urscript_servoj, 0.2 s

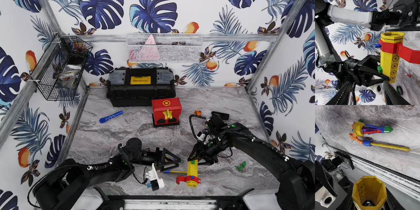R joints 25 79 54 -59 -42 34, 169 -99 148, -22 64 -73, -18 -77 -62, 41. L joints -44 77 21 51 53 94, 139 -17 207, -12 -99 -5, 1 5 -100, 52. Camera -122 54 900, 63 1 -78, 1 -100 0
servoj([0.4364, 1.3764, 0.9501, -1.0307, -0.7394, 0.5868]) # right
rq_move(142) # right
servoj([-0.7681, 1.3432, 0.3663, 0.8971, 0.9292, 1.6385]) # left
rq_move(110) # left

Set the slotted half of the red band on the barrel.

servoj([0.2750, 1.3019, 0.8879, -1.1934, -0.5195, 0.5956]) # right
rq_move(255) # right
servoj([-0.9947, 1.1922, 0.3755, 0.8011, 0.4293, 1.4163]) # left
rq_move(109) # left
